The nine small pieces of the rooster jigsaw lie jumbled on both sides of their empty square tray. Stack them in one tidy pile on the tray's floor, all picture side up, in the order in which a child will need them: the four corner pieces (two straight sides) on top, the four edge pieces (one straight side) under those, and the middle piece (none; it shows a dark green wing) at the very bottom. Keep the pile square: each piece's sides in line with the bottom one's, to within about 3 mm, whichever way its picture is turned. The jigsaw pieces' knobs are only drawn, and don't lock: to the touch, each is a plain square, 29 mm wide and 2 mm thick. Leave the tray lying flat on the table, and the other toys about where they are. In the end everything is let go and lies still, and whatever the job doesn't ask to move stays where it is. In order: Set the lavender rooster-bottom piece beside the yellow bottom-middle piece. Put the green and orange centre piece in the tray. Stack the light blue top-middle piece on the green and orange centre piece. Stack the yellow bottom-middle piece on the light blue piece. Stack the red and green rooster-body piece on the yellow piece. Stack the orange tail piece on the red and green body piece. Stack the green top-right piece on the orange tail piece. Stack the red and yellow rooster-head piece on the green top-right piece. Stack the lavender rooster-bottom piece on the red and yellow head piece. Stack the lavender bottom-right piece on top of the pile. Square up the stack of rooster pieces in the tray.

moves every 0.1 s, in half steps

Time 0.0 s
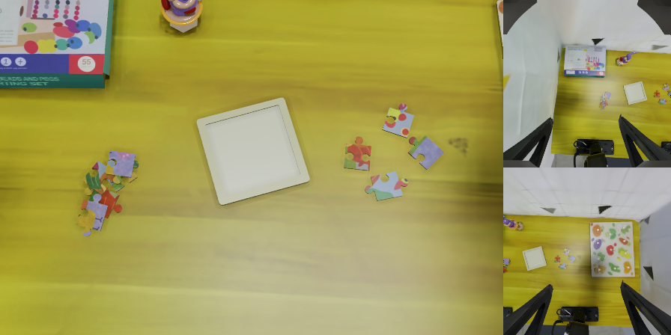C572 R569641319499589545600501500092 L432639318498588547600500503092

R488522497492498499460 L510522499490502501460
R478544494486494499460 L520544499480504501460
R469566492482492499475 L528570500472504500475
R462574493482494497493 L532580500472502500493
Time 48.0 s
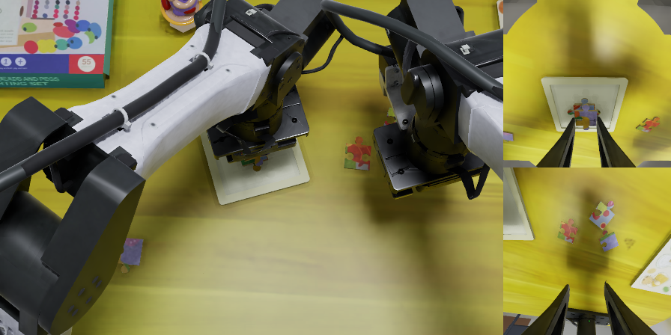C572 R541696309500600499596500529045 L499709322500600500596500528028

L496512494
L498508496
L500506498
L500506498
L500504498
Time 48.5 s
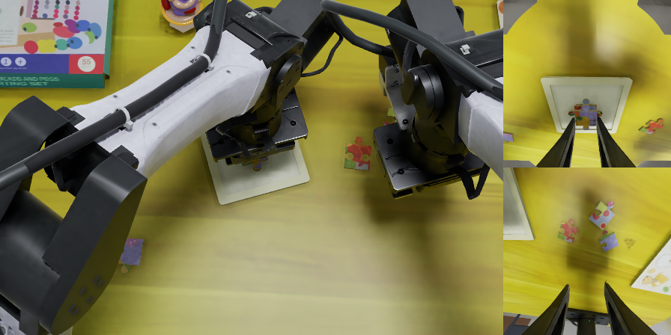C572 R541696309500600499596500529045 L498710321500600500596500528028

hold
hold
hold
L500502500498500500518
L500500500498500500518
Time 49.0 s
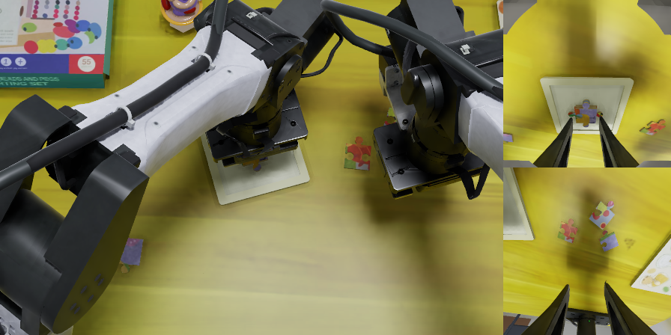C572 R541696309500600499596500529045 L498710321499600499596501528039

L500500500498500500511
hold
L502496502
L500496502
L502496504
L502496504
L504490506502500498500
L504484506504500496500
L505474508506500494500
L507464511509500493500
L509452513511500491500
L511442515515500489500
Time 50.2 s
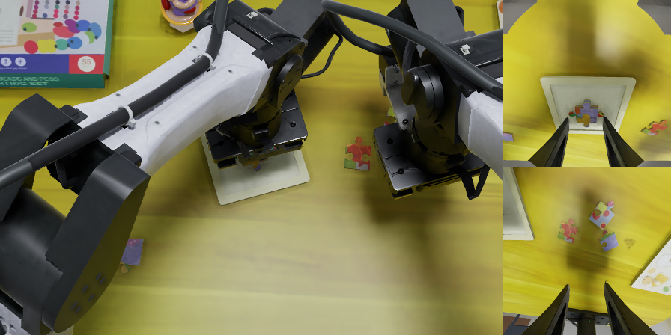C572 R541696309500600499596500529045 L498710321500600499596501528045

L503434514515516489500
L493434510511530491500
L473442506508544495500
L462450505508552495500
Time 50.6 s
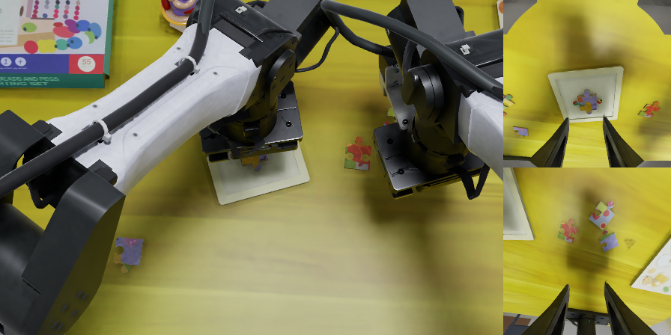C572 R541696309500600499596500529045 L497704321502600501599498514045

L446462504508554495500
L434476493504556498500
L431490485502558500500
L431494485502558502500
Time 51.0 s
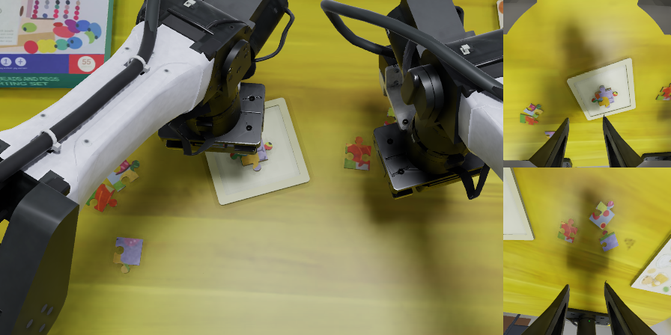C572 R541696309500600499596500529045 L487702320502600500599498489045

L431496483502558500500
L433496485502560500500
L435498487504560500500
L437500489504560500500
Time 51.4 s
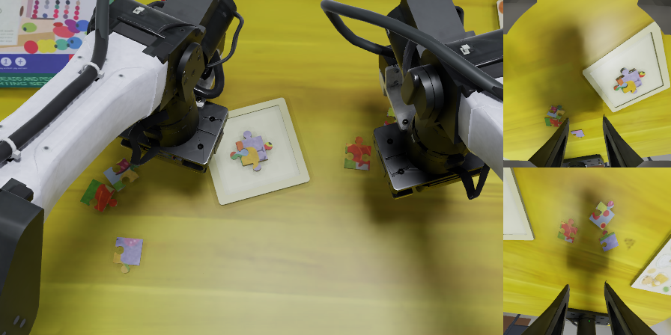C572 R541696309500600499596500529045 L477703317501600497593498464045

L437502489504560500500
L436504491506560500500
L454500495506544498500
L458498495506542500500
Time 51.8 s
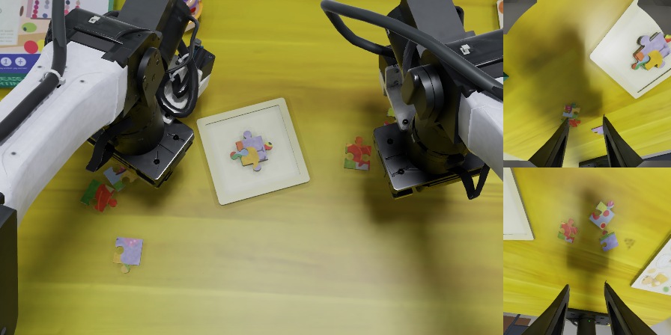C572 R541696309500600499596500529045 L469705315501600496582497442045

L460498495506538500500
L456500495506536500500
L466498497506528500500
L470496498506528500500
